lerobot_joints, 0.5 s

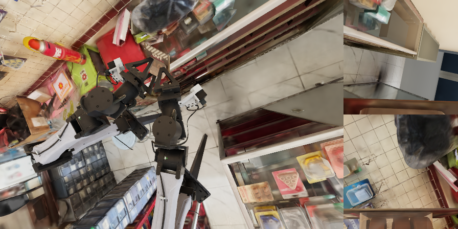R joints 40 91 68 8 -18 106, 351 133 263, 51 82 -27, -45 -2 -89, 91. L joints -16 60 55 -22 -19 -100, 351 191 269, 89 9 -44, 44 4 90, 65. Camera 403 -31 669, -28 17 -95, 63 -71 -31
{"right_j1.pos": 39.8, "right_j2.pos": 91.4, "right_j3.pos": 67.9, "right_j4.pos": 7.6, "right_j5.pos": -17.7, "right_j6.pos": 105.5, "right_grip.pos": 99, "left_j1.pos": -16.3, "left_j2.pos": 60.2, "left_j3.pos": 55.0, "left_j4.pos": -22.1, "left_j5.pos": -18.9, "left_j6.pos": -100.5, "left_grip.pos": 70}

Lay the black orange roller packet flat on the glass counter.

{"right_j1.pos": 40.7, "right_j2.pos": 94.9, "right_j3.pos": 70.4, "right_j4.pos": 10.1, "right_j5.pos": -16.2, "right_j6.pos": 107.1, "right_grip.pos": 100, "left_j1.pos": -16.3, "left_j2.pos": 60.2, "left_j3.pos": 55.0, "left_j4.pos": -22.1, "left_j5.pos": -18.9, "left_j6.pos": -100.5, "left_grip.pos": 59}
